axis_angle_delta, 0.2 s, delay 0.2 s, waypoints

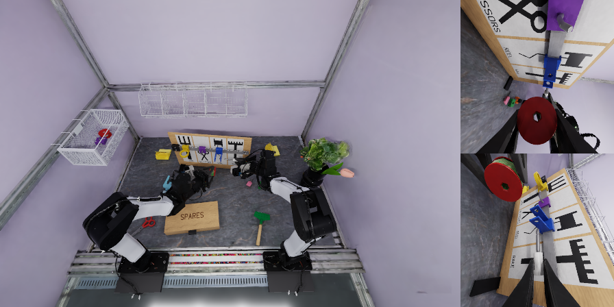R 412 -101 177, 60 75 -28, 49 -6 87, 13. L 358 22 163, 76 -62 -19, 20 -5 98, 48. Camera -120 -66 886, 63 0 -77, -1 -100 -1

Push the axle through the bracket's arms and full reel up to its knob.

right position: 0.0 0.0 0.0; rotation: 0.16 0.85 0.50 0.8; gripper: 0.6
left position: 2.2 -0.8 1.0; rotation: -0.46 -0.50 0.74 2.8; gripper: 4.1
